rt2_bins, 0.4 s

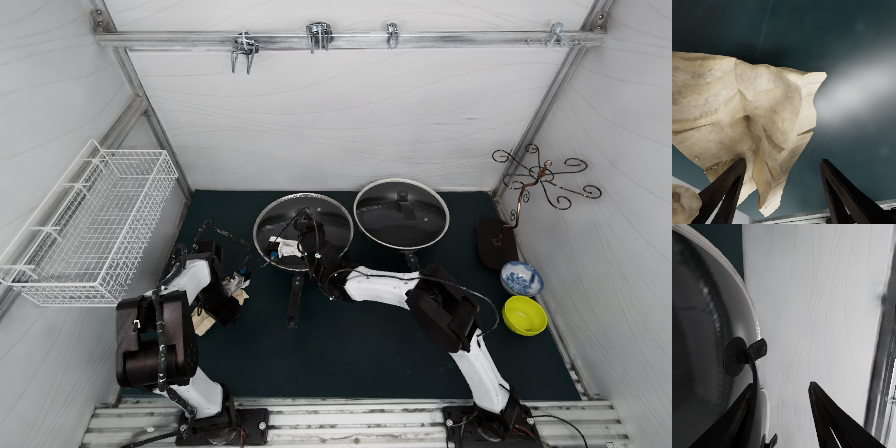R 455 128 192, 96 26 -13, 14 -2 99, 57. L 259 356 39, 0 7 -100, -57 -82 -5, 75. Camera -131 58 883, 64 -2 -76, -1 -100 1

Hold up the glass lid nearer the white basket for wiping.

0 106 120 135 129 128 127 103 129 129 163 128 128 128 52
